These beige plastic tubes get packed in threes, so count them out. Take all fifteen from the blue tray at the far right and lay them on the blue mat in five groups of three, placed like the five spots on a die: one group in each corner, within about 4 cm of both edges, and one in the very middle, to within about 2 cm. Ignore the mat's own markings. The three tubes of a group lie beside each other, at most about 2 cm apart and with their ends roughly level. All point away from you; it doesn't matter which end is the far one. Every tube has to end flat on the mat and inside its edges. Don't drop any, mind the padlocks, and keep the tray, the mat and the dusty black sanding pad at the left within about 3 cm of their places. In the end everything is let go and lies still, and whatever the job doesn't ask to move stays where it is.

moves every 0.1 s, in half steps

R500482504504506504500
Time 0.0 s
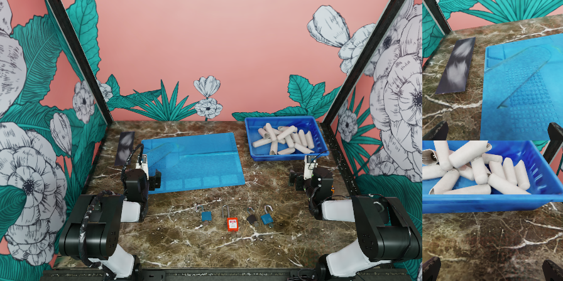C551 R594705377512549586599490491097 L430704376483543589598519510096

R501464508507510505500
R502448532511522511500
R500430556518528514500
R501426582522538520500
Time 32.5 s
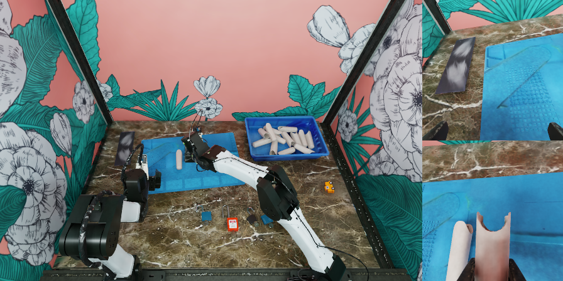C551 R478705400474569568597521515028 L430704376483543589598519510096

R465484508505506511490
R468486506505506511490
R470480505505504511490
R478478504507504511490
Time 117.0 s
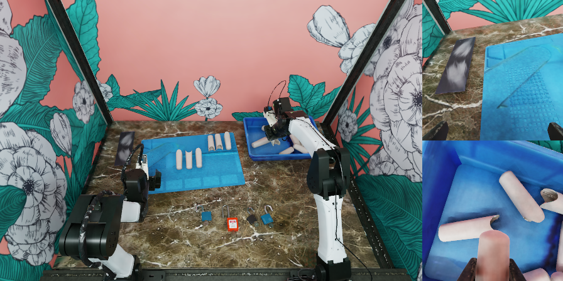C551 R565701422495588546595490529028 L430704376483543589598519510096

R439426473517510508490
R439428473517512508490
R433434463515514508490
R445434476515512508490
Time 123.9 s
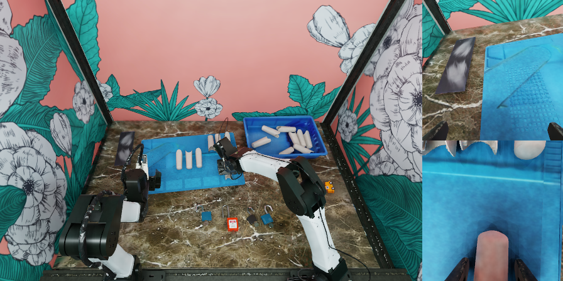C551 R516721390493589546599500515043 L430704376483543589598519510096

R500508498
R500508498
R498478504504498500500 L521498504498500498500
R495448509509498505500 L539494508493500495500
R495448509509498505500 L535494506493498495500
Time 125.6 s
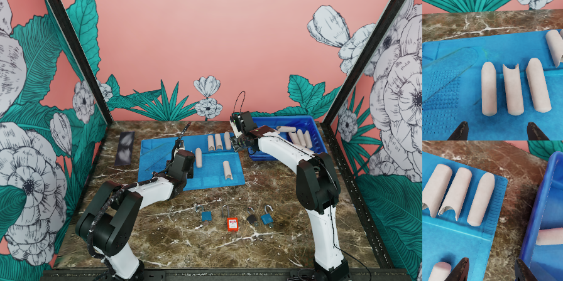C551 R530698410489581558593487535043 L468700383493561579600505505055

R532462555513470490500 L546520495477488497494
R536460566515466488500 L564518501475490495500
R522470552511472491500 L550514496482492498500
R530478553511472491500 L546516495480492498500
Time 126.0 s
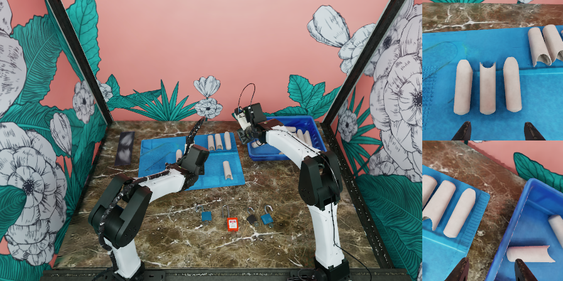C551 R536694419487578562588480544043 L479701385495567574600500506051

R534484554509468489500 L548518495478490499500
R540480566513464486500 L566516500475490497500
R528482549509472491500 L550514494480494498500
R535484546509472489500 L547518489480494498500
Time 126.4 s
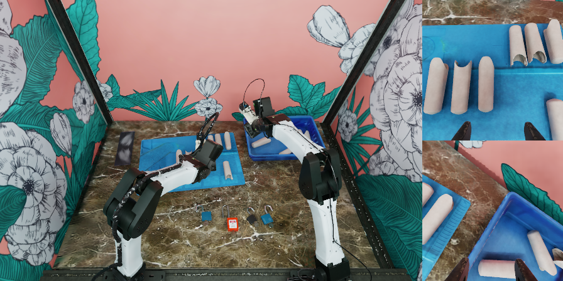C551 R543692428485575564581473552043 L490700387497571570600496508051

R536484548509468489500 L549522488476494499500
R539482560513464488500 L570522496473494497500
R527488541509472491500 L553520490478496499500
R539498538509472489500 L551524484478496499500
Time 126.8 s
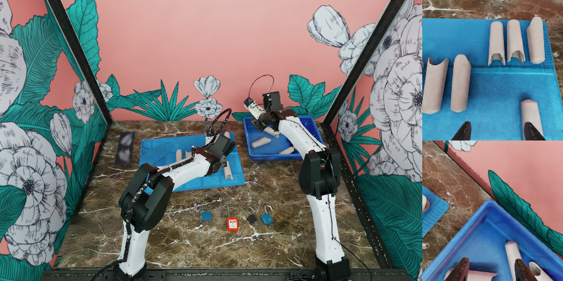C551 R551691436482573566574465558043 L501700389499576565599493510051

R541504542509468489500 L548528482474496499500
R546504553513464488500 L563528491473496497500
R549522545513462486500 L565534487473498497500
R556538530510464485500 L554542478474498501500
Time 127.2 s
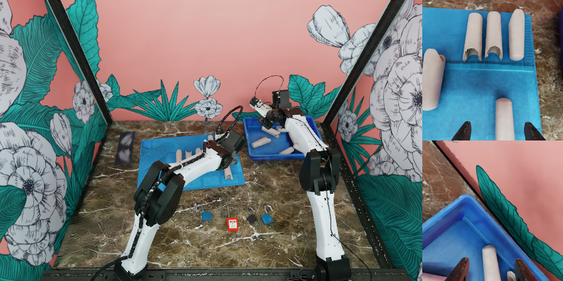C551 R559694444479571567563458565043 L512701391503580560599489511051

R544540519509466487500 L537544476474498503500
R518524514509472493500 L517540476478498504500
R505530507506476495500 L503538475481498508500
R500532504502478498500 L495534476485498508500
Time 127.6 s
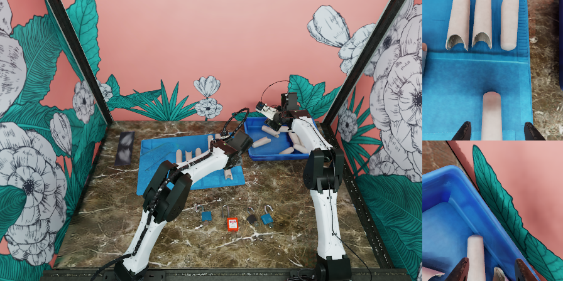C551 R566699446477571567554453569043 L517705390503584555599489512051

R500536502500480500500 L498534480487498508500
R502536500500484500500 L500534480487498508500
R504528502500488500500 L500532480489500509500
R506520503500490502500 L498526482489500507500
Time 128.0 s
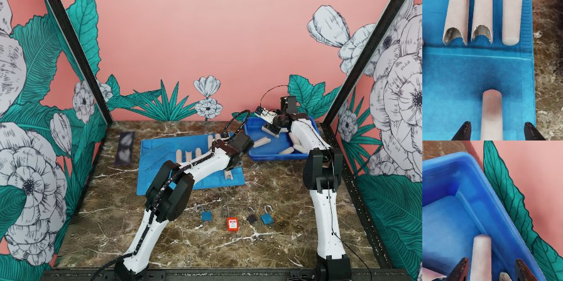C551 R567704445475572564550453573043 L517708389502585553599490513051

R504514504500492504500 L496520484491500507500
R502516502500492504500 L494516485491500507500
R504514504500492504500 L494516487493500507500
R502514502500492504500 L494516487493500507500
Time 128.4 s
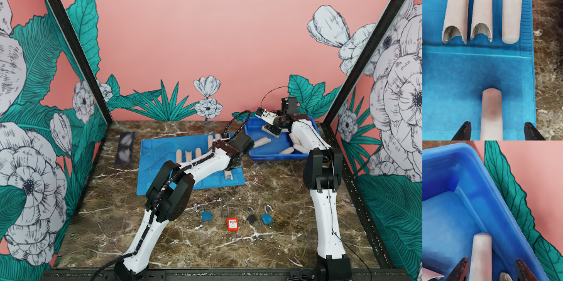C551 R568706445474573564549453574043 L517708389502585553599490513051

R502514500498494504500 L494516487493500507500
R500510500498494504500 L494516487493500507500
R496508500500494504500 L494516487493500507500
R496508500500494504500 L494516487493500507500
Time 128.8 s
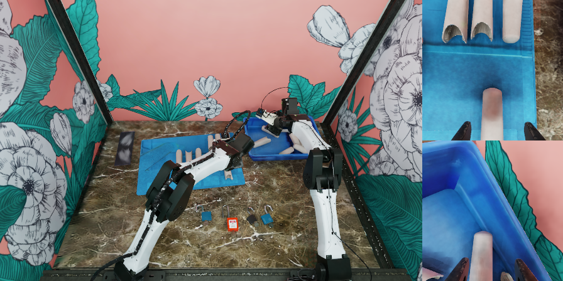C551 R568707445474573563549453574043 L517708389501585552599491513051

R496506500500494504500 L497516488493500507500
R498506500498494504500 L497512490494500505500
R498506500498494504500 L497506494
R496506500498494504500 L496500496
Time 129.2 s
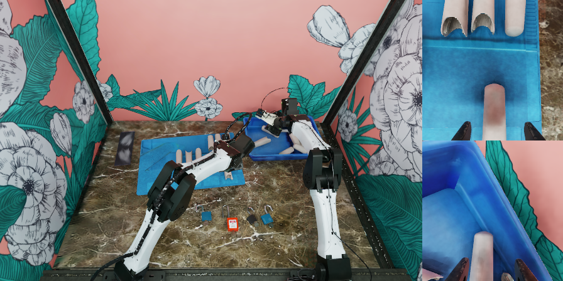C551 R568708445474573563549453574043 L517710388499587550599493513051

R496502500500494504500
R498496500500494504500
R498496500500494504500
R496494500501494506500
R496494500501494506500
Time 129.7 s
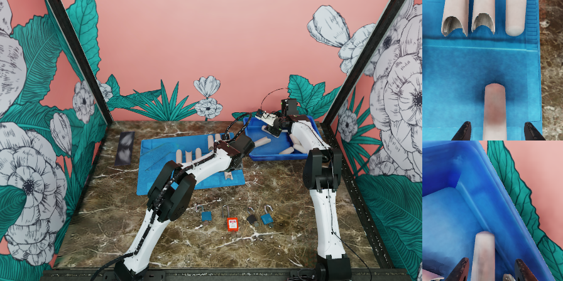C551 R568708445474573563548454574043 L517710387499587550599493513051

R496494500501494506500
R498496500500494504500
R498496500500494504500
R498494502
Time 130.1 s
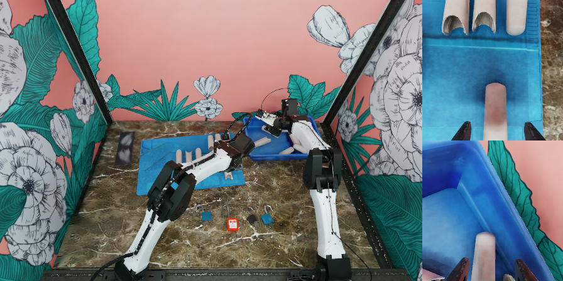C551 R568708445473573563548454575043 L517710387499587550599494513051

R498496502
R498496502
hold
hold
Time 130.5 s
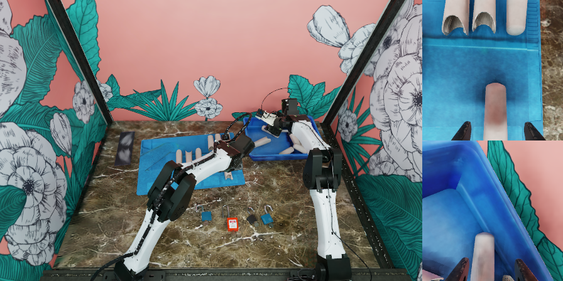C551 R568708446473573563548454575043 L517710387499587550599494513051

R508512497496498502500
R516526496494502503500
R527544493490504503500 L500512496498500502500
R533558490486506502500 L501526492494500505500
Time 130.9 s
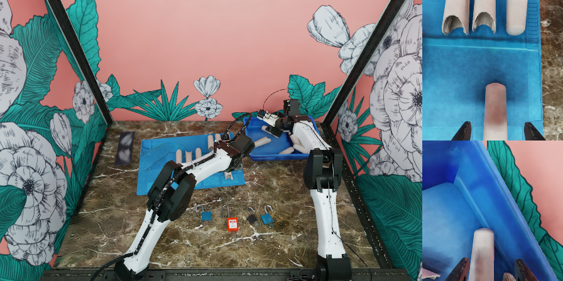C551 R570710446473574562549455575043 L517710387499587550599494513051

R527558489486504502500 L500544486491502507500
R519552488488504501500 L502562482489502511500
R511536491492502501500 L504566481489504511500
R507524493494502501500 L504560481489504509500
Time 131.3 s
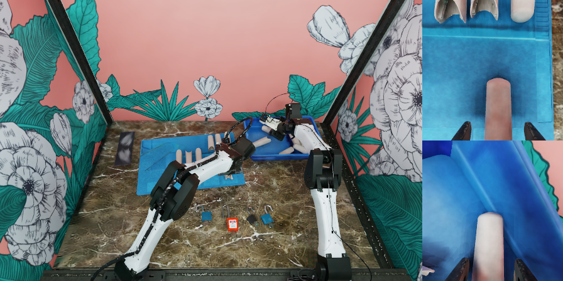C551 R574717445474577559550459576043 L517716386496589546599497513051

R505526493494502501495 L502546486493502509500
R507530491494502501495 L501540490493502507500
R505528491494502501490 L501540490493502507500
R503522494494500501492 L499542490493502507500
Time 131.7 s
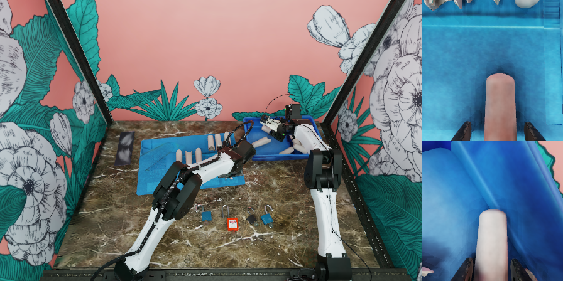C551 R575719444474577558551460576034 L516720384495589544599500512051

R503520494 L501534492494502505500
R501518494 L501524494
R503518492494500501477 L503520494496502504460
R503518492494502501477 L503520494496502504460
